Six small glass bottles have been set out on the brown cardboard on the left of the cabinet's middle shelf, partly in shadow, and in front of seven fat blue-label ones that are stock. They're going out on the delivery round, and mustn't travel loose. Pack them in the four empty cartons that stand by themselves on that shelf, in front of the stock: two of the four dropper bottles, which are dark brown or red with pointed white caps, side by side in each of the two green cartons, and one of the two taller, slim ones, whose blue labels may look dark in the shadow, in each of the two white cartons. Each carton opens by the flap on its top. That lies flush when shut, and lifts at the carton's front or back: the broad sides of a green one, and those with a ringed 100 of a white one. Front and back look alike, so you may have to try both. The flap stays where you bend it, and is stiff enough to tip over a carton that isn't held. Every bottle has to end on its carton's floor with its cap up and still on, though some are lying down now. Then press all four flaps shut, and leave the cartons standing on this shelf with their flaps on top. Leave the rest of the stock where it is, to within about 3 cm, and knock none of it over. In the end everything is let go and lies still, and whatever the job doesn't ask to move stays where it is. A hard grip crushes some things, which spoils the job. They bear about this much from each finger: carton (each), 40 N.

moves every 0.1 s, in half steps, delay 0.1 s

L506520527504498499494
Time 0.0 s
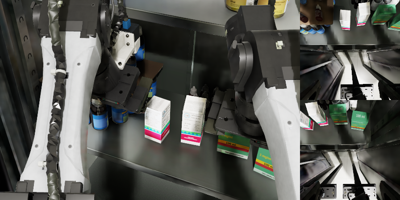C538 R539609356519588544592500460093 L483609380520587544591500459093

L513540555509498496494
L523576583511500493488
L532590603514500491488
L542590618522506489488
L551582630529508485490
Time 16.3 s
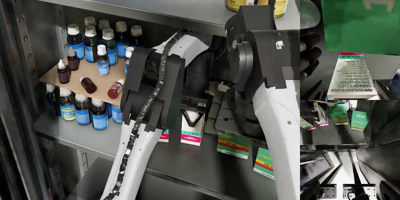C538 R539609356519587545592501460093 L525661432499600500471500404082

hold
L501500498501500498494
L501500496501500498494
L501500496501500498488
L502490501503500497488
L505476503505494497488
L502466501503488497488
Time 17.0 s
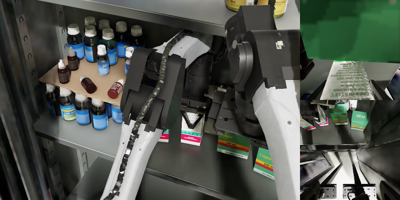C538 R539609356519587545592501460093 L524663431498600498472497404065

L503468503505470497488
L505474503505456495488
L502488500501426496488
L501488498501402496488
L503488497501390496488
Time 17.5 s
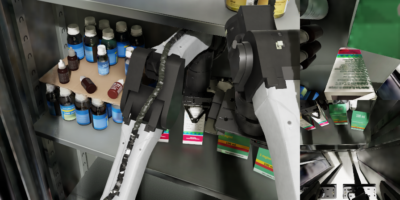C538 R539609356519587545592501460093 L525661432499600499496499400048

L503488497501386496494
L503488497501384496494
L503488497501384496494
L505488497503384495504
L506488499503384495500
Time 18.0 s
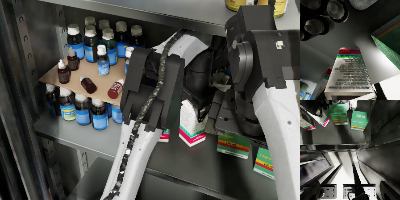C538 R539609356519587545592501460093 L525661431499600499560500420048

L506488499503384495500
L505488497503384495500
L505488497503384495500
L505488497503384495500
L505488497503384495500
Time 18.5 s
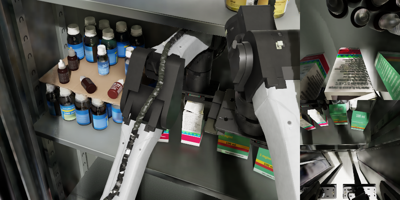C538 R539609356519587545592501460093 L525661431500600499597500477048

L505488497503384495500
L505488497503384495500
L505488497503384495500
L505488497503382495500
L505488497503382495500
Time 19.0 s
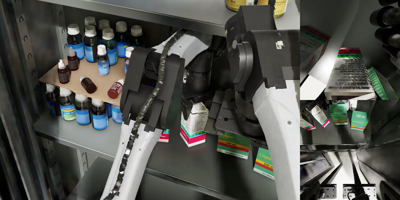C538 R539609356519587545592501460093 L525661431500600499589500545048

L505488497503384495500
L505488497503388497500
L505490497503408497500
L506494499503426497500
L505498497503458497500
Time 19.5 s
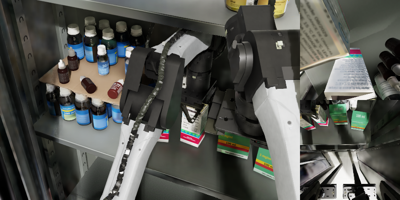C538 R539609356519587545592501460093 L526661431500600500544500590048

L505504495504480499500
L505502495504494499500
L505502497
L506502499
L506502499
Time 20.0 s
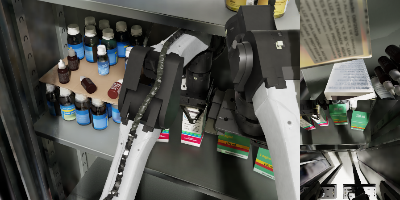C538 R539609356519587545592501460093 L525661431501600501532499595047

L506502499
L506502499
L502502500
L504502499
L502502501
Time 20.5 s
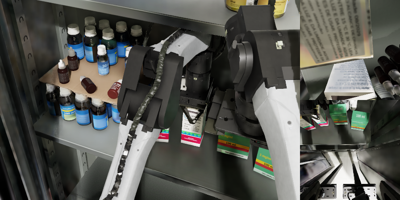C538 R539609356519587545592501460093 L525661431501600501531498595047

L502502501
L502502501
L502502501
L502502501
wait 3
R514512534515504492500 L502502501500500500540
R528526567529506485500 L502502501500500500540
R546554594541512474500 L500502498498500500525
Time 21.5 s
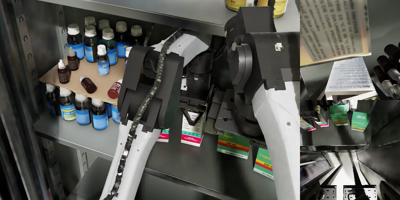C538 R539611358520587546591500459093 L526661431501600503532497595074

R561564611552516467500 L493502497
R561562613560518466500 L478496503506494517500
R559548614566518466500 L465490508514488534500
R551528605570516467500 L456482512525484554500
R545516598573514469500 L454474513532482567500
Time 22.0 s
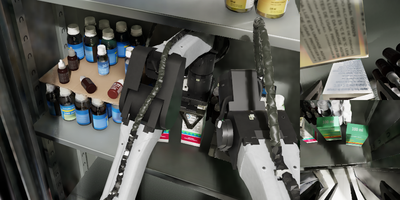C538 R547634372537572559588494453093 L524661432493600506530496595088

R539502588572512473500 L457470516538484567500
R535492578572512475500 L455466517540484567500
R531482571569510478500 L450460522545490561500
R529482563565510479500 L448458524548496557500
R527478555559510480500 L442450517554508547500
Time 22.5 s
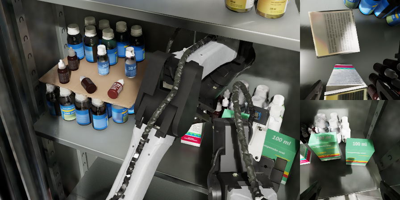C538 R552647384548546575585496448093 L521659434458587525527486595088

R527474547559510480500 L442432514560520535500
R528468541558510483500 L445398509564534518500
R528466534556510483500 L452378513565544506500
R534466531552510484500 L454380506559554499500
R537470526550510484500 L457392502554560496500
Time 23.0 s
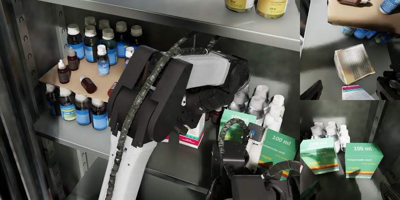C538 R556656391554526580583498444093 L508655429450569552546471584088

R547480516540510487500 L452398495549570499500
R549488509530510489500 L447394492547578499500
R536482504523508493500 L449396485543586507500
R515486503513502495500 L454398480542594513500
R501482504510498498500 L462406478537596528500
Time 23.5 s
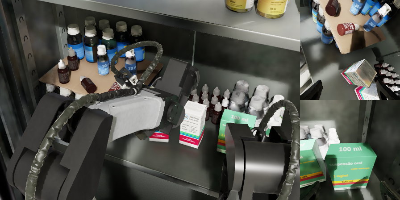C538 R565661393562515577578499437093 L492644419478556580573455552088

R499486502508498498500 L468416477534596539500
R499490502 L479422482531592552500
R499490502 L484428483528586559500
R499494502 L487432487526582566500
R499494502 L486434485526578566500
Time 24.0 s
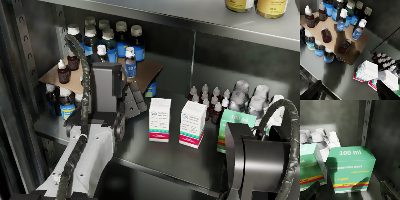C538 R565660393562513577578500437093 L477633414504545589595470511088

R499496502 L481426490525560556500
R500498500 L476418495527544545500
L494432499524532531500
L506448499519524520500
L516458498517518512500
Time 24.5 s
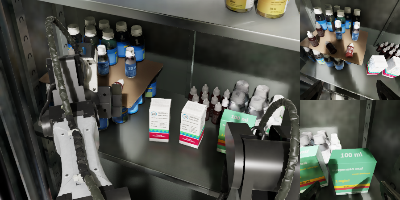C538 R565659394561511578579501438093 L469628413514543589599494487088

L510458500516512509500
L506456501518508508500
L504456501518508506500
L502456501516506507500
L501460504515504505500
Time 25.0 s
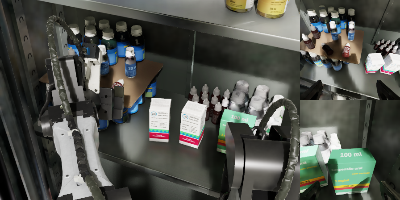C538 R565659394561511578579501438093 L470627412518542589598497481088

L501472504511502504500
L500488502
hold
hold
hold
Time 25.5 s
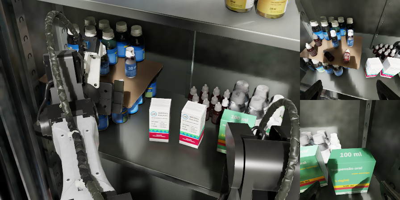C538 R565659394561511578579501438093 L471622413519537591598500479088

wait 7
R509508510
R515516519502500500500
R524518531502500500500
R524506542504498499500
R527490545510498498500
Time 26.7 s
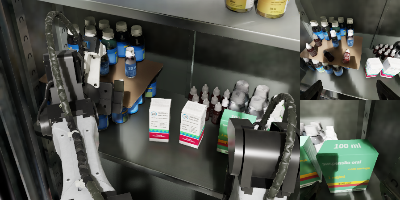C538 R568665395562515577578498437093 L470622413519537591598500479088

R527486545510498498500
R515490531506498499500
R505488521506498499500
R499490513
R498492511
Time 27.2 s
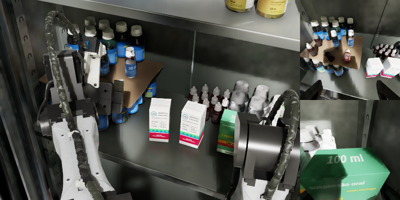C538 R572665400563513577577500437093 L470622413519537591598500480088

R498492511
R498492511
R498492509
R499496504
hold
hold
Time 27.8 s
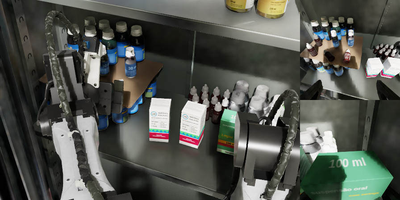C538 R572664401562512577578500437093 L470622413519537591598500480088

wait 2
R500498500502500500494 L500502500500500500494
R500498500502500500494 L500502500500500500494
R500498500500500500488 L500502500500500500488
R500496500500500500488 L500502500500500500488
R500496500500500500488 L500502500500500500488
R500496500500500500488 L500502500500500500493
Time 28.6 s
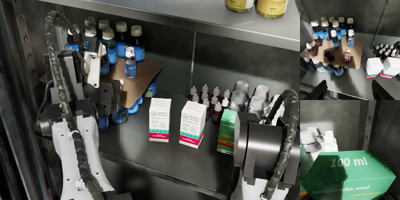C538 R572664401562512578578500438080 L470622413519537591598500480071

R500496500500500500488
R500496500500500500488
R500496500500500500504
hold
hold
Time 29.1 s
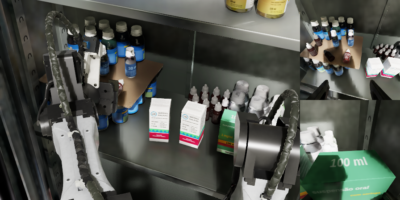C538 R572664401562512578578500438078 L470623413519537591598500480067

hold
R498486492498502500500
R496476484492504500500
R476462469491506496500
R456456453492510494500
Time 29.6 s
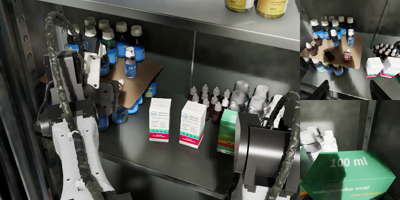C538 R572662400562514577578499437078 L470623413519537591598500480067

R422474467483486488500
R408488484471466482500
R408498501464450479500
R403502514463436480500
R400506521461430480500
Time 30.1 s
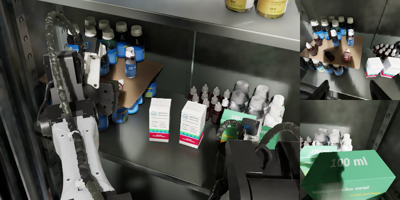C538 R556653397550518585587486452078 L470623413519537591598500480067

R399510525461426480500
R398500528465424481500
R397490526471422482500
R399482515476420483500
R399478509478420483500
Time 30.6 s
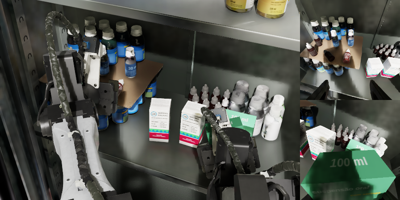C538 R539653401512535593595470499078 L470623413519537591598500480067

R402472500480420484500
R404468493484420485500
R408464484487418487500
R408464476487418487500
R410460474489418488500
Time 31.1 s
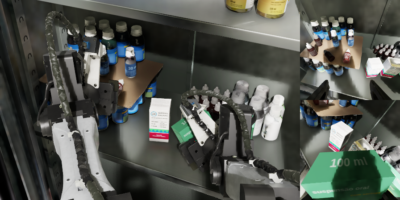C538 R523648401473547584581464546078 L470623413519537591598500480067

R411460471490420490500
R423468479490430492500 L525502486500510482500
R434476482490442494500 L549504474501518461500
R457488491494464499500 L574504456503530442500
R471490499499480502500 L586500447506538429500
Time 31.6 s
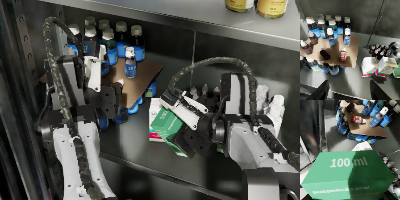C538 R512639399448554566554461574078 L474624411525535590597491476067

R482494500501488504500 L586494447507544424500
R484492504501492504500 L582488448509548424500
R485492506501492506500 L582492446504550427500
R485492506501492506500 L583494442501552432500
R487490505501492506500 L578502447495548450500
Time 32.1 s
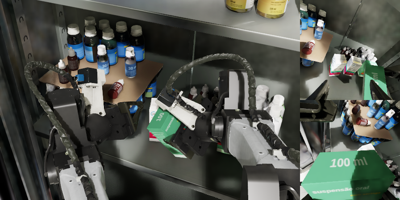C538 R510639398446555564551462577078 L487629401555515582577452458067

R487490505501492506500 L571506453490544467500
R489490505503494503500 L552494467496532484500
R493492504 L532494478498522492500
R494494501 L516496488499512496500
R499496502 L510496491499508496500
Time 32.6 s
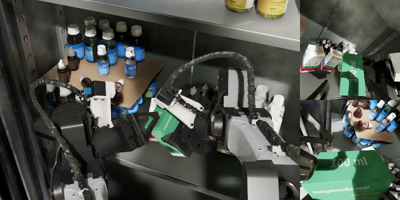C538 R509639399443554562550463578078 L496630395571506571558438447067

R499496504 L509498494498508499500
R501498504 L509500494498506499500
L507500494
L505500497
hold
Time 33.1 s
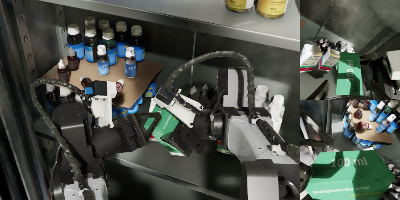C538 R508638399443554562550463578078 L497630394572506569556438446067

hold
hold
hold
hold
L498496500
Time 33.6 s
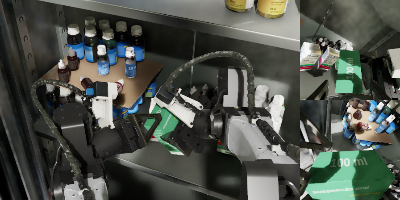C538 R508638399443554562550462578078 L497630394573506568556437446067

L499496502
L499496502
L499496502
L511496520507494503500
L522496540511488504500
L531500544511490504500
L524508542508490500500
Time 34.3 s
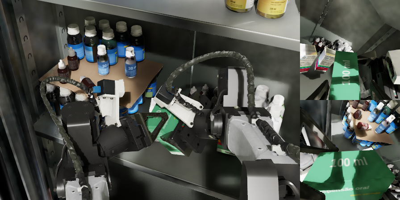C538 R508638399443553562550462578078 L502630395575506566555438443067

L500514535506492501500
L482520531504496499500
L474518520500496500500
L478512509498496499500
L479496499
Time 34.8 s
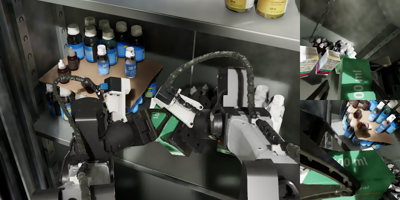C538 R508638399443554562549462578078 L503634401575507566555438444067

L471486500498498500500
R502496500 L462480505498498500500
L459478509500500502500
L453488517503500503500
L448496524503500503500
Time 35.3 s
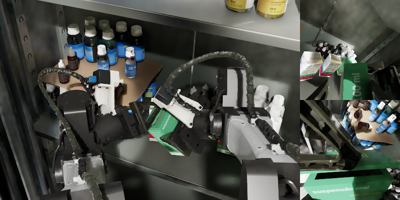C538 R508638399443554562549462578078 L497628402574505567556439443067

L449518530500498502500
L456534533498498500500
L474526520
L488506509507500504500
L494492501512502506500
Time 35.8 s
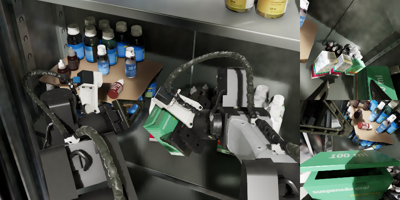C538 R508638399443554562549462578078 L488634408572508568556434449067

L496492501509500504500
L496494501507500504500
L494496501505500503500
L494498501
L496498501
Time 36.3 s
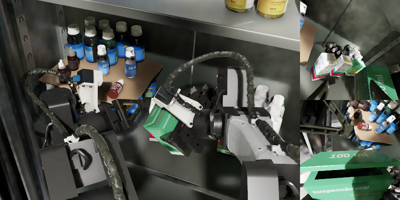C538 R508638399443554562549462578078 L488633408573507568557437446067

hold
hold
hold
L488490484495502497500
L476480469491504496500
L484470458494498499500
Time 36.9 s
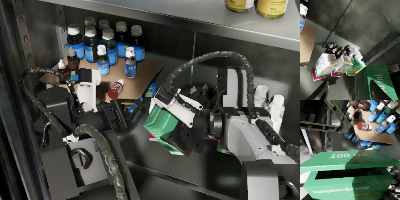C538 R508638399443554562549462578078 L486632408572507569557438446067

L505470450497496503500
L525484449499498506500
L525496455499496506500
L527510467497496507500
L529520475496498509500
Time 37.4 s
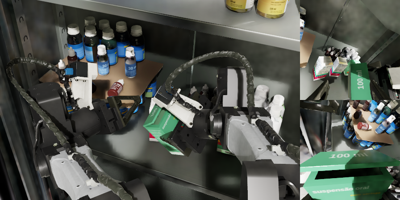C538 R508638399443554562549462578078 L486623400571506571562447443067

L522530487493498506500
L511534495488496501500
L504530499487496499500
L502528500489496496500
L502526500491496496500
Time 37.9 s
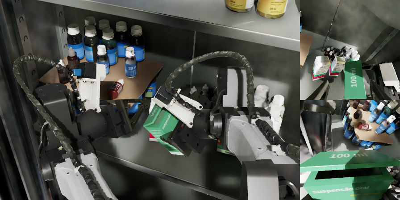C538 R508638399443554562549462578078 L490622397570508571564451441066

L502524500491498498500
L502518500491498498500
L502510500
L501504498
hold
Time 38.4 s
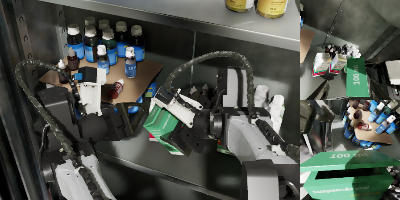C538 R508638399443554562549462578078 L490625397570510571565448444066

hold
hold
hold
hold
L506494515504496501500
L511488528507492503500
